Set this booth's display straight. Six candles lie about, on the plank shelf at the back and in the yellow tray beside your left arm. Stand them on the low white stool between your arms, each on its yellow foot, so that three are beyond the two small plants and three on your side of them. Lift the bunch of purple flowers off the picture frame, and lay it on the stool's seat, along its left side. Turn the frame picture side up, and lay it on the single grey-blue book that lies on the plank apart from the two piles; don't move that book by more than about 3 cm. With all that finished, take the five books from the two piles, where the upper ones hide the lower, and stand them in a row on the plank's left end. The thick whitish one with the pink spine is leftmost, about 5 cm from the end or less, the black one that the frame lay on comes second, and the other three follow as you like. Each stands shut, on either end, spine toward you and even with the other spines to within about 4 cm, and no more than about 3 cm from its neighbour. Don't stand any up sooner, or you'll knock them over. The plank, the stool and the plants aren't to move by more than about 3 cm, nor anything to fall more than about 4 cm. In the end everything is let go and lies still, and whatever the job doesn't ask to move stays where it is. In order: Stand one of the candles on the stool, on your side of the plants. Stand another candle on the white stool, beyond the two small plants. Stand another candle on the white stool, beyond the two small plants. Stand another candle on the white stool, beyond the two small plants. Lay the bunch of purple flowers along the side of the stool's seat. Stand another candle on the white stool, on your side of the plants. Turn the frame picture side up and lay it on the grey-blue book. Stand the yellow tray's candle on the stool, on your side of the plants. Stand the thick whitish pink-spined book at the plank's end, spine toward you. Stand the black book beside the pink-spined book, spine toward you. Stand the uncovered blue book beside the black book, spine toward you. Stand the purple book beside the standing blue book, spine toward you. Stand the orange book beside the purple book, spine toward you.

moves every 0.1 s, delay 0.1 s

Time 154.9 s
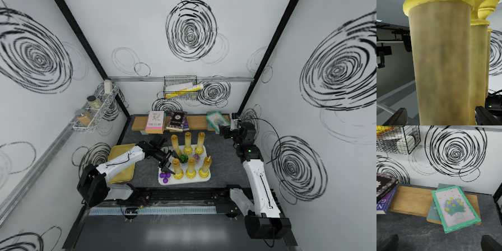C551 R556637364482534592598501519090 L485665306585524454548497587074

L500504500
L500503500
hold
hold
hold
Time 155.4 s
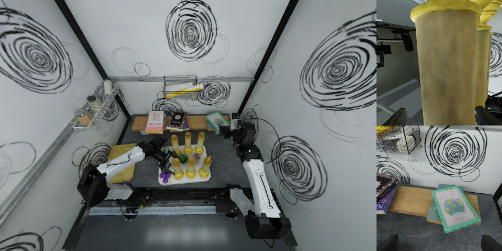C551 R556637364482534592598501519090 L485666305585524454548498588074

L496500502503501499500
L493499504506501497500
L490498506506501497500
L488495509506501497500
L486492510505501497500
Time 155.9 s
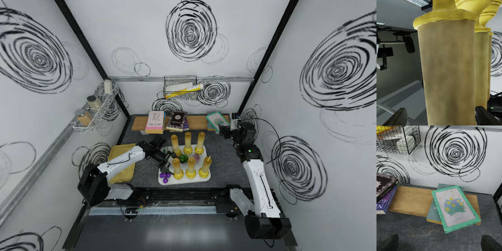C551 R556637364482534592598501519090 L484667306585525454549494587074

L484492509504502497500
L481492507504502498500
L479492506503503498500
L472492507510501496500
L467494509516500494500
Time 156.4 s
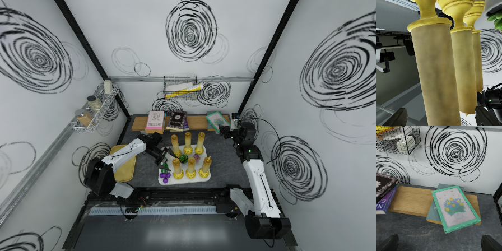C551 R556637364482534592598501519090 L478666311585526455549487586074

L466498512527498491500
L469500515536498488500
L473503516544498487506
L475505515548498488507
L478506518553499489507
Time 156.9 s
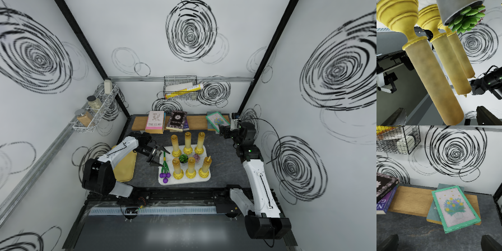C551 R556637364482534592598501519090 L466666318591528470540452578078

L480507522555499490500
L481509525557499492505
L482509526558499493500
L482508526560500495505
L481507527561500497500
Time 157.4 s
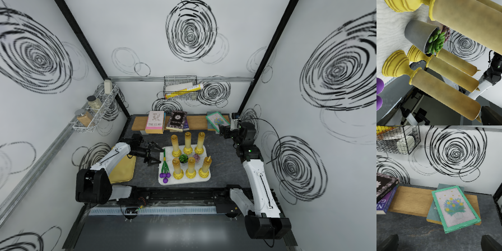C551 R556637364482534593598501519090 L458671325595529492530412537087

L481506528561500499500
L480505528562500501500
L480503528563501503500
L479501528563501505500
L479500527563501507500
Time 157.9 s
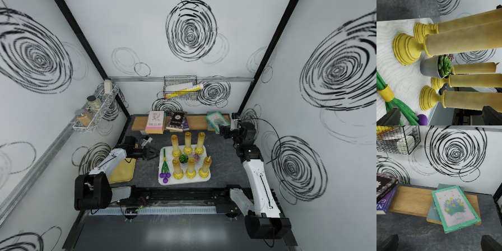C551 R556637364482534593598501519090 L451677333595529514532408477089

L478499526563501509500
L478498526564501511500
L477497526564501513500
L476496526564501515500
L475495525563501517500
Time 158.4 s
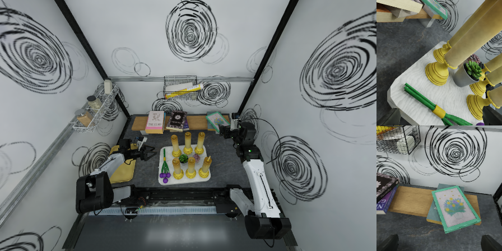C551 R556637364482534593598501519090 L442682341591525533542445428089

L474495525562501519500
L473496523561500521500
L473497522560500523500
L472496521560500525500
L472494521559500527500
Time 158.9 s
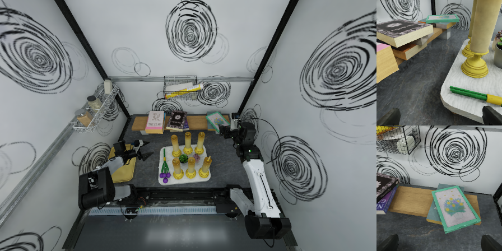C551 R556637364482534593598501519090 L432685349585518550549510413089

L472494519558499528500
L473494518557499530500
L474494517556499531500
L474492517556499533500
L475492517555499534500
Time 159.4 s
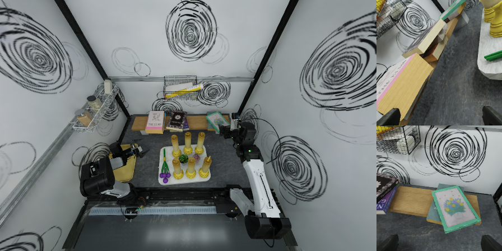C551 R556637364482534593598501519090 L422687356579511561538570439089

L477492518552499533500
L479492520550500532500
L485490528542500527500
L490487535535499522500
L501486538524498515500
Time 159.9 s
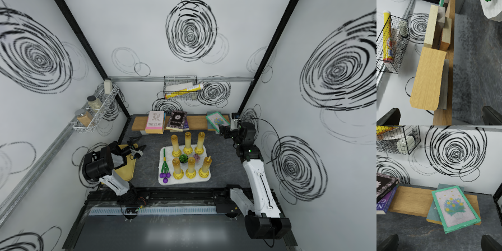C551 R556637364482534593598501519090 L415688364576503565510598483089

L509489539516498509500
L512492533510498505500
L509495529506498503500
L502497519503497502500
L498497514503497501500
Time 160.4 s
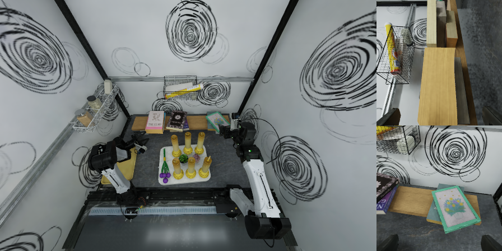C551 R556637364482534593598501519090 L421686375579500562500600499089

L495499509501496501500
L495500508501497501500
L495499507501497501500
L495498507502497501500
L496499506502497501500
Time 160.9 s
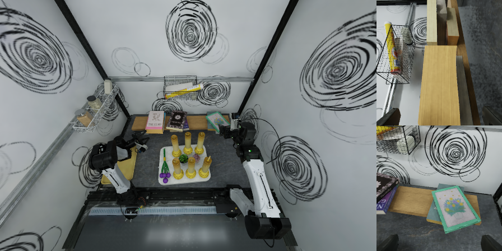C551 R556637364482534593598501519090 L421685376578500563500600500089

L497500504
L498500503
hold
hold
hold
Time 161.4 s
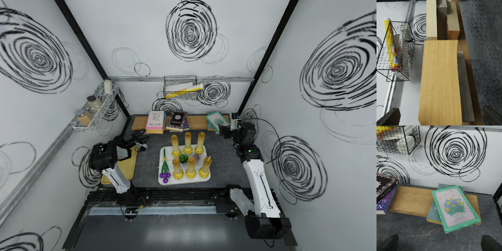C551 R556637364482534593598501519090 L420685378576500565499600500089

hold
hold
L505500505499501499500
L510500510
L513499515
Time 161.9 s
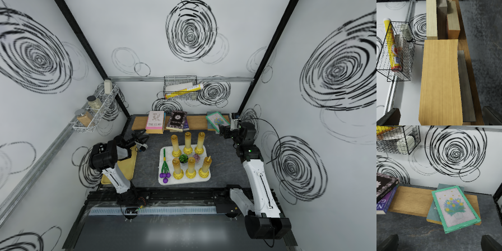C551 R556637364482534593598501519090 L420685378577500564499600501089

L513499517497500498500
L510500517497499498500
L508503516496499498500
L508504514495499498500
L507504513495500498500
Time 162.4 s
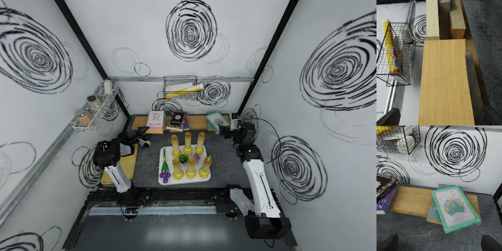C551 R556637364482534593598501519090 L425684385577499563498600503089

L507503512496500498500
L507504511496500498500
L505504506495500498500
L504503503495500498500
L501503501496500498500
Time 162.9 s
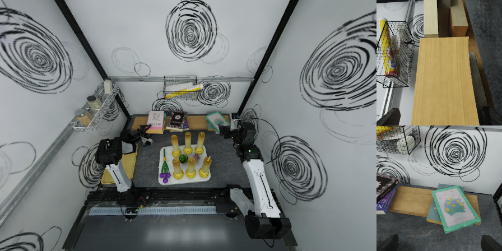C551 R556637364482534593598501519090 L427685389578499563499600502089

L501502501497500498500
L501501501497500498460
L501501501497500498460
L501500500498500499468
L501501500498500499485
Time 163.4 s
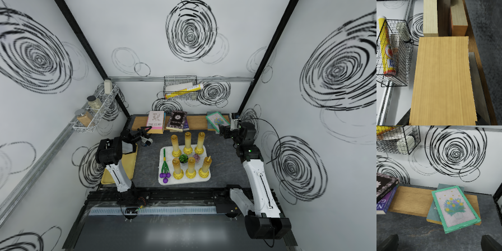C551 R556637364482534593598501519090 L427685389577500563499600501052

L501501500498500499486
L501501500498500499486
L501495498
L501489496
L501479494
L501470491
L501467489
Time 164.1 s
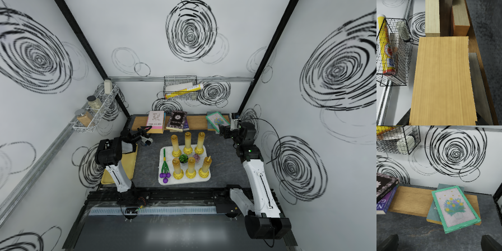C551 R556637364482534593598501519090 L428684389577501564500600498052

L500465488
L500470490505501501490
L500474491507502502490
L499477493509502503490
L499478493510502503490
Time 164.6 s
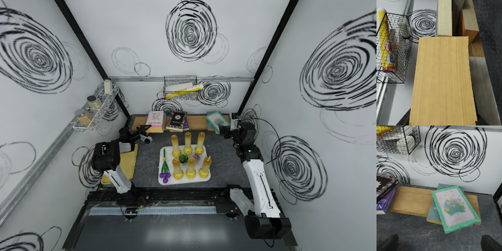C551 R556637364482534593598501519090 L428680388576504565503599490052

L499478493510502502490
L500477493510502502490
L501478493510502502490
L501479494510502503490
L501481497511502503490
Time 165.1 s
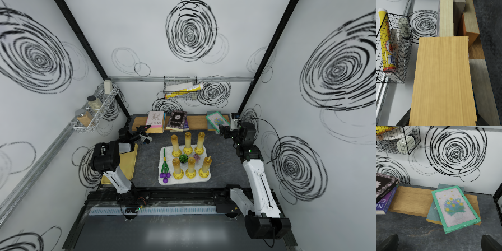C551 R556637364482534593598501519090 L428679386576504564504599489052

L500482499511502504490
L499484500511501504490
L498484502511500504490
L497485503511499504490
L497488503509499503490
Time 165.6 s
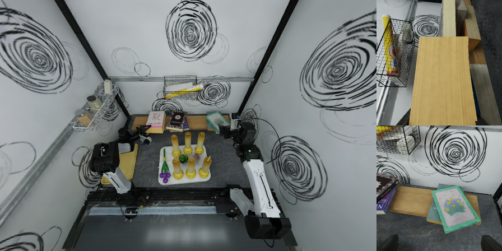C551 R556637364482534593598501519090 L429677385578503562503600491052

L498490503507499502490
L499493503505499502490
L499495503
L499497503
L500498502
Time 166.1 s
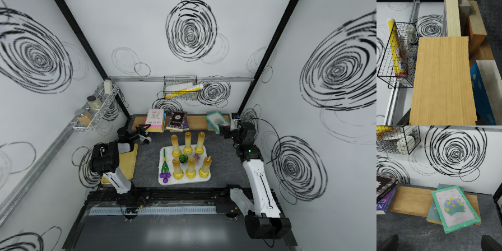C551 R556637364482534593598501519090 L428675385578501563500600498052

L500500502
hold
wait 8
L491491504492493495490
L483480508486487491490
L474462511478479484490
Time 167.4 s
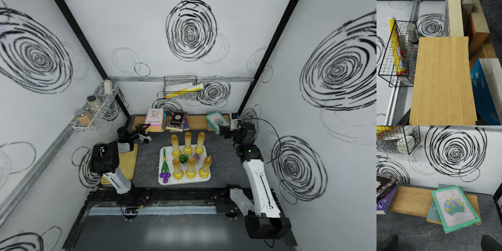C551 R556637364482534593598501519090 L428673386576501564502600496052

L465449514473473480490
L461445514467469475490
L460449512463468471490
L464464509459468467490
L467478507457469465490
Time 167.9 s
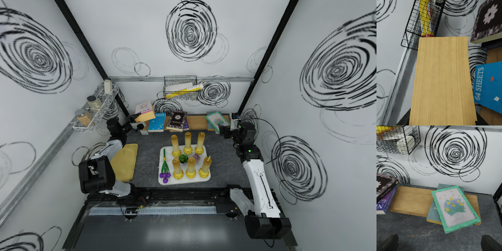C551 R556637364482534593598501519090 L417647390553506585529592475052

L471490505457469463490
L473494502458468462490
L476494499462467462490
L479490498466466462490
L480491500471464463490
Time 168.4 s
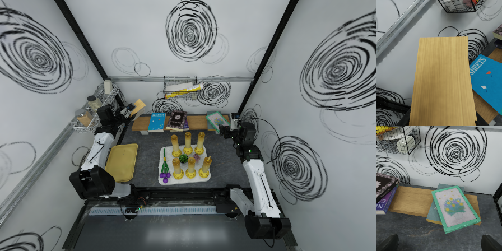C551 R556637364482534593598501519090 L405636391523532592574556463052

L479497503473463464490
L478509507474463466490
L478519508474463468490
L480532515477471475490
L483540520481478481490
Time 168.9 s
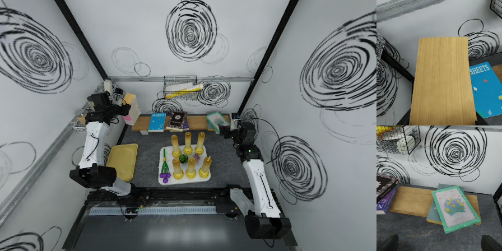C551 R556637364482534593598501519090 L398626391499550587598519490052

L485548525486487487490
L485550529490493491490
L486546530494496494490
L485541530498497495490
L485535530500497495490
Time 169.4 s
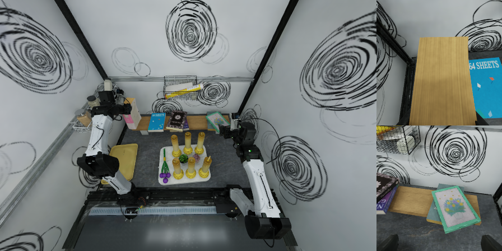C551 R556637364482534593598501519090 L393638398494562578600509501052

L487532529501498496490
L492525524501499496490
L497520519501499496490
L499516514501500495490
L500515513500500495490
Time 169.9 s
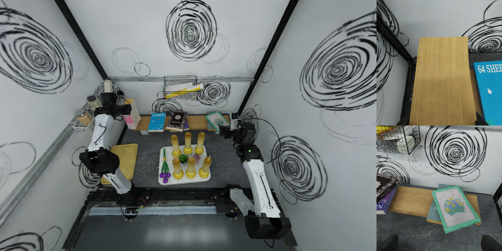C551 R556637364482534593598501519090 L389643403492562578600509504052

L500516512500500495490
L500517511499500495490
L500516510499499496490
L500512506499499497490
L500506503
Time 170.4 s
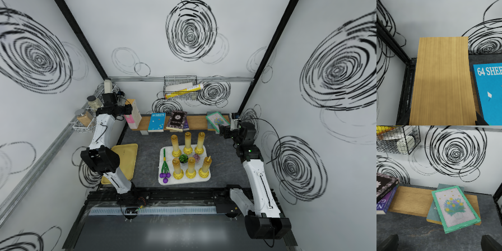C551 R556637364482534593598501519090 L389646405494562578600506503052

hold
L500496500
L500496500
L500497499
L500498498
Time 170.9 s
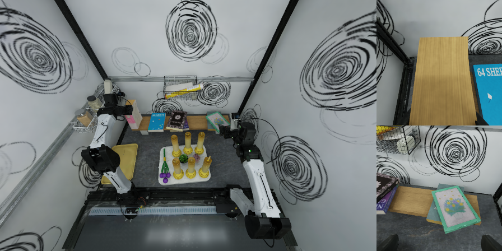C551 R556637364482534593598501519090 L389648406494562578600504504052

L500498498
L500498498
L500498498
L500498498
L500498498
L497503505
L494508511
L493513514
L492518516
L495517513
L498514510
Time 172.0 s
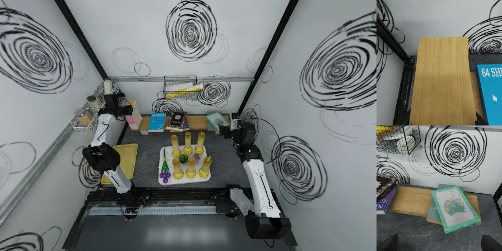C551 R556637364482534593598501519090 L387651408494563577600504505052

L500511507
L501508505
L501505504
L501504504
L501504504
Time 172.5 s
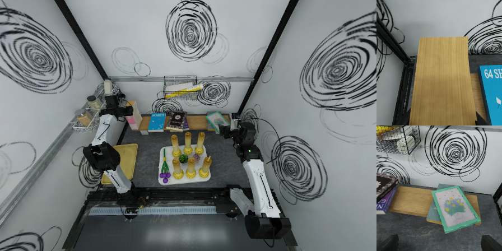C551 R556637364482534593598501519090 L387653409493562578600504505052

L501505503
L501504503
L501504502
L500503502
L500503502
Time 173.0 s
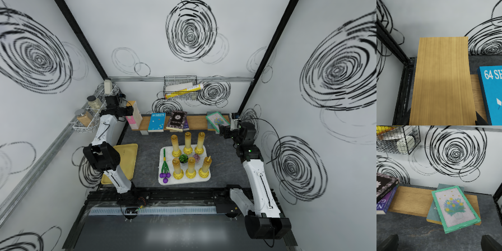C551 R556637364482534593598501519090 L387653410494562578600504505052

L500504501
L500503501
hold
hold
L500501500500500500524
